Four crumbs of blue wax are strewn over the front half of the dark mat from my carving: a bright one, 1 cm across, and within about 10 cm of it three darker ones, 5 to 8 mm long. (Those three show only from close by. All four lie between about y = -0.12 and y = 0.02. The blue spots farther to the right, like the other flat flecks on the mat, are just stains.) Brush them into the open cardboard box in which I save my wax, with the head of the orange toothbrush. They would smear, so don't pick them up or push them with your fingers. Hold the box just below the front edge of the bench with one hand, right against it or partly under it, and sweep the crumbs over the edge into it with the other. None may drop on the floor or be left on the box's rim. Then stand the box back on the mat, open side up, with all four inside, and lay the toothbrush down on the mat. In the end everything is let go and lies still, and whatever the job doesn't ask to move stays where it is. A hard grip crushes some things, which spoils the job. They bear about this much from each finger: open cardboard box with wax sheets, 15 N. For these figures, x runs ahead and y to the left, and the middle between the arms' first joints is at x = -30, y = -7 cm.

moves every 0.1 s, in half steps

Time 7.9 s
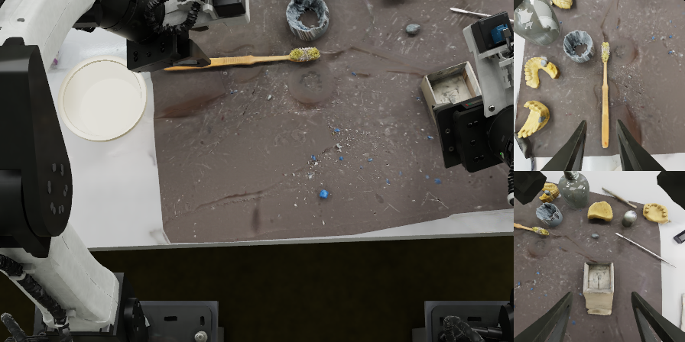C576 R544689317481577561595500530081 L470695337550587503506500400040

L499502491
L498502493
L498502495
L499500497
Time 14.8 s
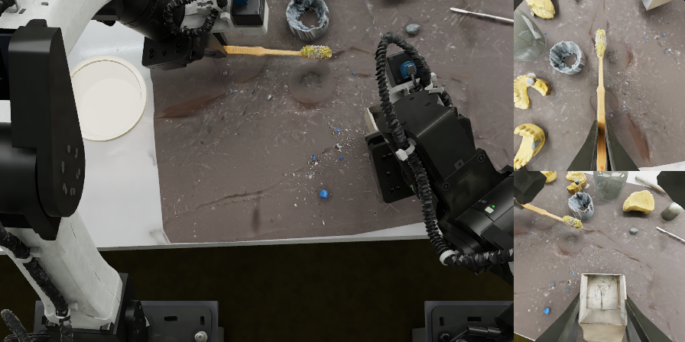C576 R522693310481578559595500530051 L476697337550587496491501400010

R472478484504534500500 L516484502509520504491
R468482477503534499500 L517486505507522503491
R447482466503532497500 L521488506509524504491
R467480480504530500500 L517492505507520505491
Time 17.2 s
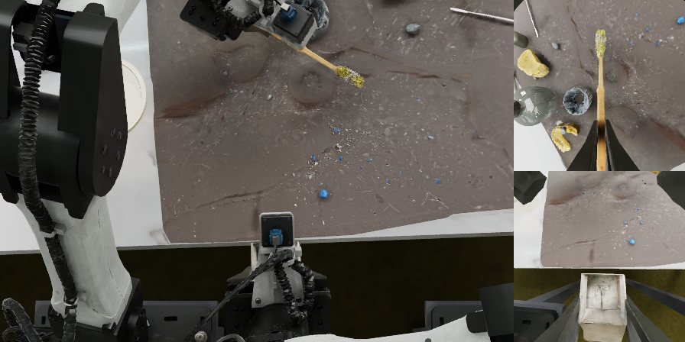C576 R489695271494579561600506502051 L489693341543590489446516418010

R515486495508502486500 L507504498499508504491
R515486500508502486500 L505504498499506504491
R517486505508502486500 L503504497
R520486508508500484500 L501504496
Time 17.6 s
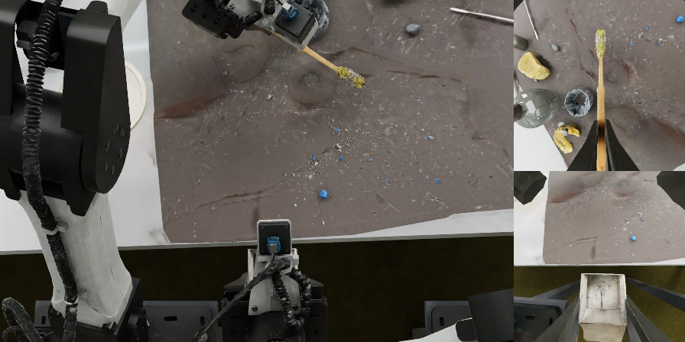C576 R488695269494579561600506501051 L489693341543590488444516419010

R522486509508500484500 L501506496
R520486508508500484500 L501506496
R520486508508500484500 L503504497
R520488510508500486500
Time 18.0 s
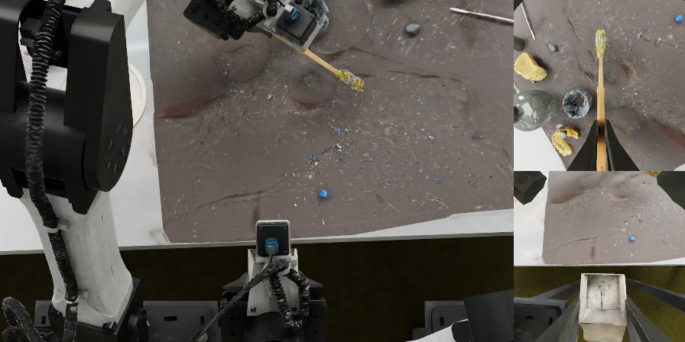C576 R488695269496578562600504501051 L490693340541590487443515419010

R520490508507498488500
R519494507506498490500
R513496505503500493500
R507498503
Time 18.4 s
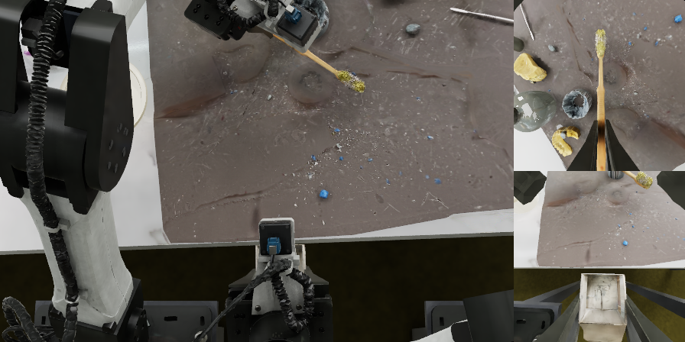C576 R491694270499577564600500501051 L490693340541590487443514419010

hold
hold
hold
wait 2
R497526497499498502500
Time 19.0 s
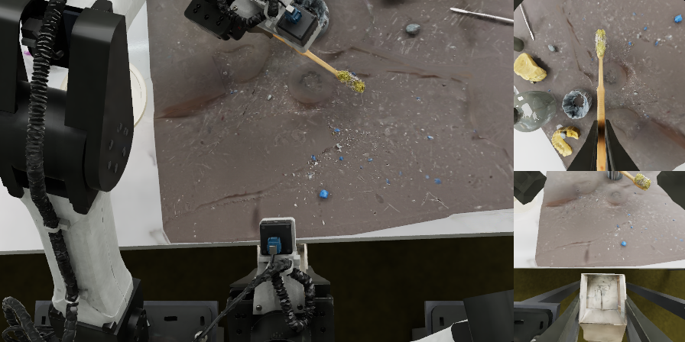C576 R491694270500577564600499501051 L490693340541590487443514419010

R497552492
R497576492499496502500
R500590494
R498590495500498506500
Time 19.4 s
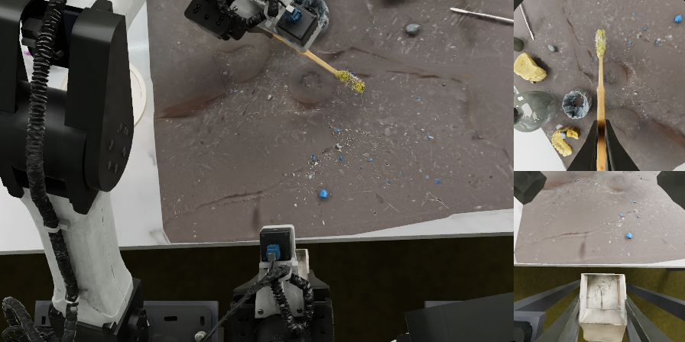C576 R492704270502576565600496502051 L490693340541590487443514419010

R491588494499498508500
R491584494498498510500
R493578497498498510500
R494558498498498510500
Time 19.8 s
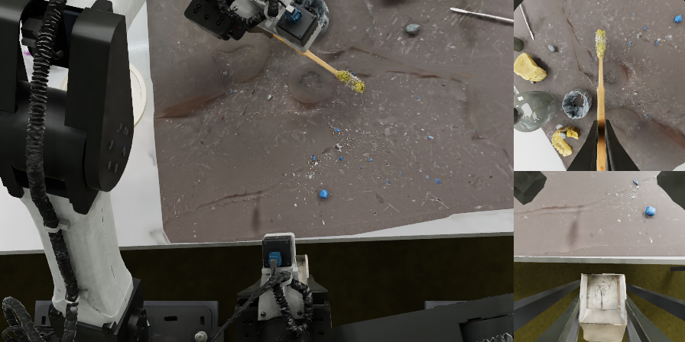C576 R491716270501576565600496503051 L490693340541590487443514419010

R493538506498498510500 L503510493500496500491
R495524513499498508500 L505520487
R500518517 L507526481500494500491
R506514517 L506522485503494499491
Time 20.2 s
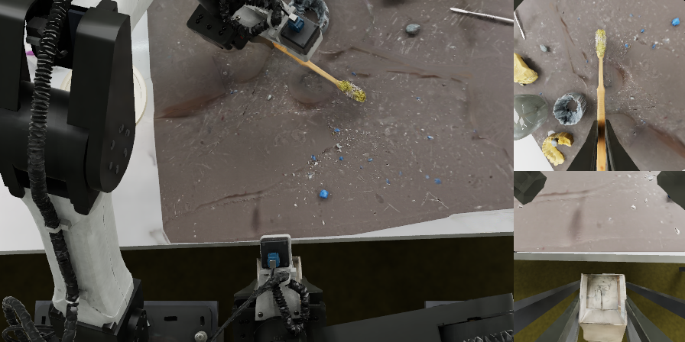C576 R489718270497577564600500504051 L490696337540590484443511418010

R509512521 L503512493507494498491
R511510522 L498504499510496497491
R511508522 L496500499512498496491
R511508522 L494496498512498496491
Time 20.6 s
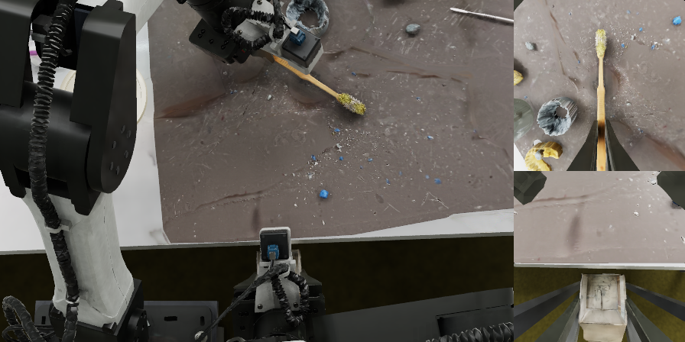C576 R489719272498577564600500503051 L490700335540590483444509417010

R511506522 L493492497512498496491
R510506519 L495486502515498495491
R509506514 L497484507515498495491
R507504509 L498484510514498497491
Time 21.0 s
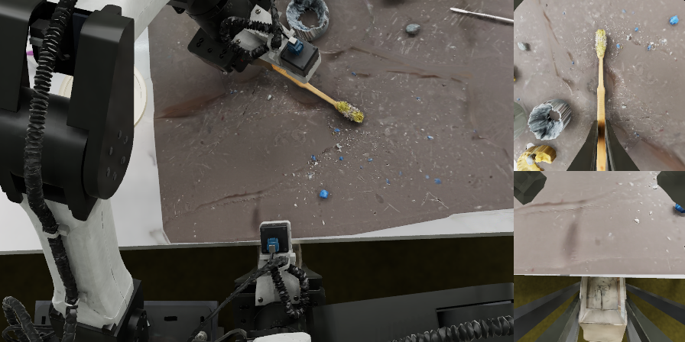C576 R489719274498577564600499504051 L489701333540590483444509417010

R508504507 L497484512512498496491
R510504508 L497484512512498496491
R510504508 L497484512512498496491
R506502507 L499484508512500496491
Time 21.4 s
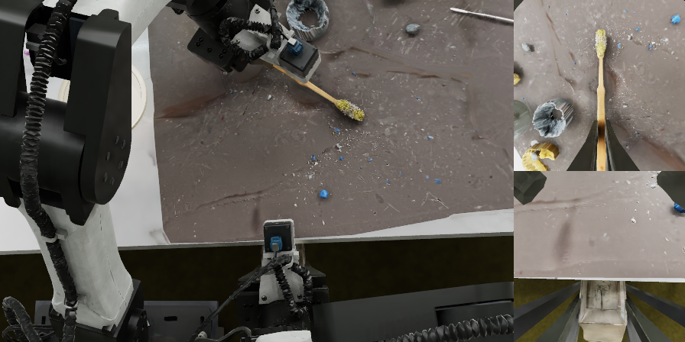C576 R491720274499577564600499504051 L489700334541590486445512418010

L500488506508500497491
R496496500 L500496504
hold
hold
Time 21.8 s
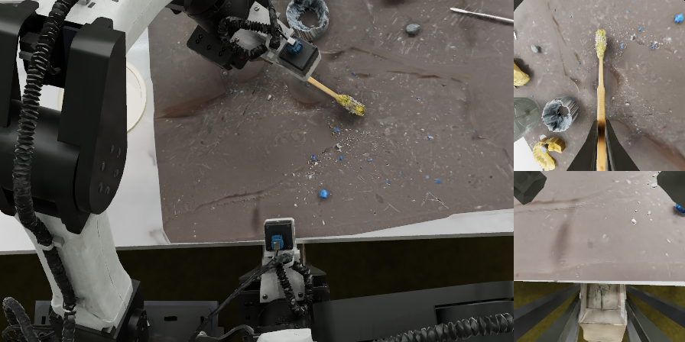C576 R491720275498577564600499504051 L490699334541590489445515418010

hold
R498496499
hold
hold
hold
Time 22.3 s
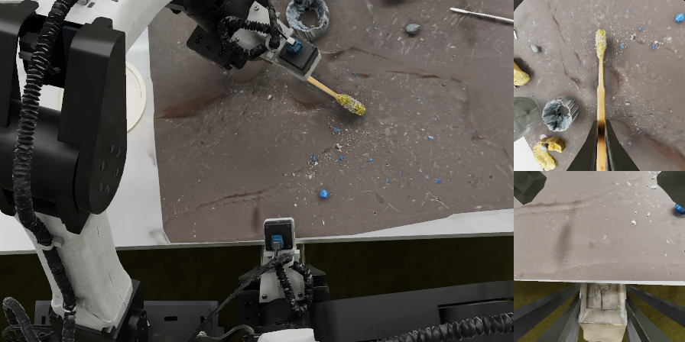C576 R490720275497577564600500504051 L489699335541590489445515418010

hold
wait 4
L491514486
L480528475
L475528464
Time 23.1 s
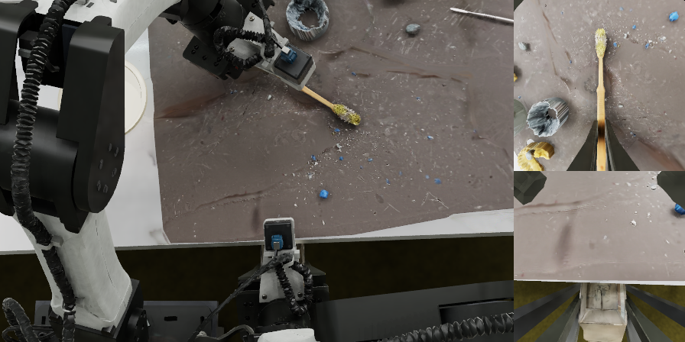C576 R490720275497577564600500504051 L488702331542589486446512417010

L476514469
L474500473509502504491
L472494472511502504491
L469494470510500506491
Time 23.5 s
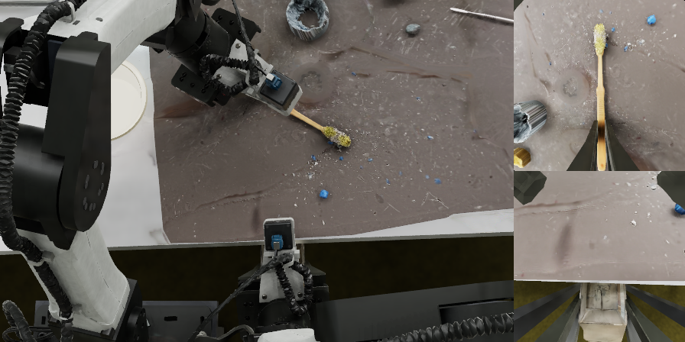C576 R490720275497577564600500504051 L484704324544589485446512416010

L469494470509500506491
L467494470509498506491
L467496470509496506491
L468496468509496506491
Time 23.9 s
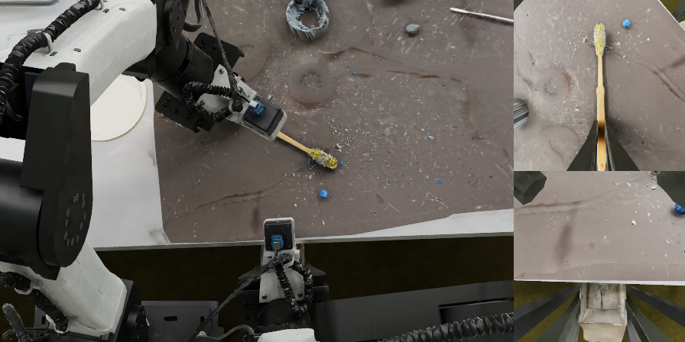C576 R490720275497577564600500504051 L480704317544589486449512415010

L468496468509496506491
L468496466509494506491
L467496463509492506491
L468496461509490506491
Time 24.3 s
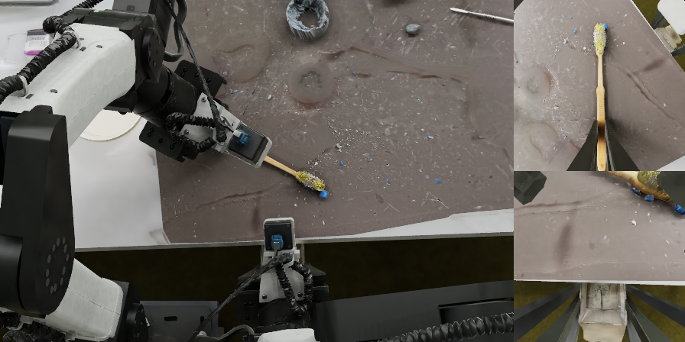C576 R490720275497577564600500504051 L475703310544589488452512413010

L467498463509490506491
L471498465509488506491
L473500470507490505491
L477500476506490507491
